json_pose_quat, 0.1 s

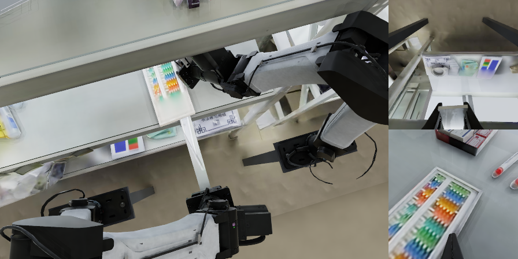R 331 -14 36, 61 47 -63, 60 -80 0, 0. L -39 9 9, 22 -3 -98, 0 100 -3, 27. Camera 23 27 685, 17 -5 -98, -28 -96 0
{"right": {"position": [0.331, -0.014, 0.036], "rotation": [0.137, -0.857, -0.288, -0.405], "gripper": 0.000}, "left": {"position": [-0.039, 0.009, 0.009], "rotation": [0.110, 0.001, 0.994, -0.013], "gripper": 0.027}}

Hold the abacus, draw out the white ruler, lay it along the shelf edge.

{"right": {"position": [0.315, -0.026, 0.013], "rotation": [0.121, -0.875, -0.298, -0.361]}, "left": {"position": [-0.072, 0.014, 0.005], "rotation": [0.084, -0.019, 0.996, 0.003], "gripper": 0.000}}
